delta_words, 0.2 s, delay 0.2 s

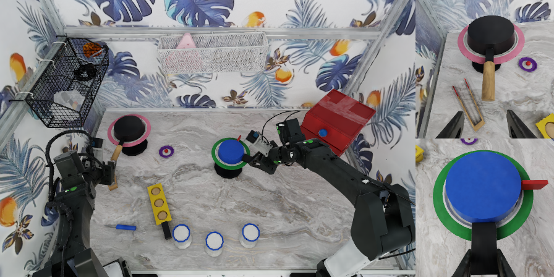R 169 735 486, -56 76 33, 50 0 86, 28. L -336 703 455, 5 56 83, 99 5 -10, 52. Camera 874, 0 78 62, 100 -1 0

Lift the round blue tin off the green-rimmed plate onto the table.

R right 8 up 42 away 2 tipaway 0 close 28 L right 0 tipaway 0 open 1
